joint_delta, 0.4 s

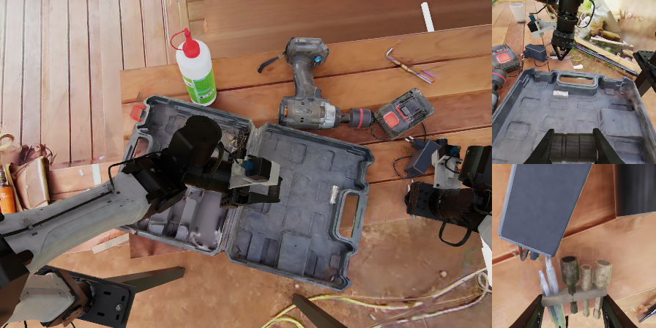R joints -7 103 61 -37 -1 -8, 348 -351 26, 19 0 -98, 0 -100 0, 57. L joints -34 98 50 13 47 26, 282 -28 141, 6 -92 -38, -100 -7 1, 38. Camera 157 -1 769, 25 5 -97, 22 -98 0

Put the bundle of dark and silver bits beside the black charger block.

R500522508495500500488 L500499499497496500485
